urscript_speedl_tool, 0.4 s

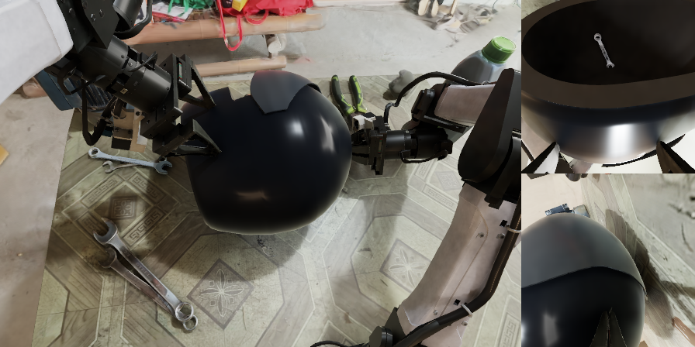R 196 470 357, -95 30 9, 25 91 -34, 0. L -42 343 287, 68 73 9, -17 3 98, 87. Camera 552, 8 85 52, 100 -10 0

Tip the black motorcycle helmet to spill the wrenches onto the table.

speedl(in_tool([-0.054, -0.116, 0.040, -0.05, -0.07, -0.37]), a=5) # right
rq_move(255) # right
speedl(in_tool([0.102, 0.012, -0.022, 0.15, -0.19, -0.12]), a=5) # left
rq_move(10) # left
